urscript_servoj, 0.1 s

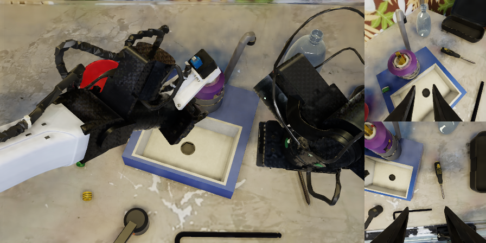R joints 37 75 69 -68 13 41, 236 -168 173, 34 -3 -94, -9 -100 0, 65. L joints -42 96 65 -10 10 9, 332 -27 144, 43 -62 -66, -82 -57 0, 31. Camera 4 0 696, 48 0 -88, 0 -100 0
servoj([0.6484, 1.3083, 1.1979, -1.1799, 0.2332, 0.7115]) # right
rq_move(79) # right
servoj([-0.7293, 1.6732, 1.1384, -0.1813, 0.1696, 0.1520]) # left
rq_move(170) # left

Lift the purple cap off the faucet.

rq_move(76) # right
servoj([-0.7011, 1.7320, 1.2482, -0.2617, 0.0964, 0.0823]) # left
rq_move(168) # left
